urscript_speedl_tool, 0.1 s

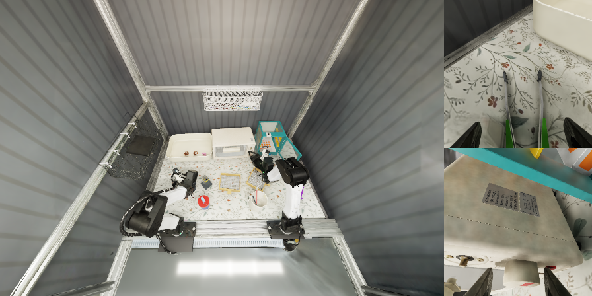R 212 797 591, -42 15 89, 37 93 2, 53. L -296 821 400, -59 55 59, 70 0 71, 80. Camera 882, -1 77 63, 100 1 0

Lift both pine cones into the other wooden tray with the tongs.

speedl(in_tool([-0.008, 0.005, -0.042, -0.07, -0.12, -0.08]), a=5) # right
rq_move(106) # right
speedl(in_tool([0.000, 0.000, 0.000, 0.00, 0.00, 0.00]), a=5) # left
rq_move(35) # left
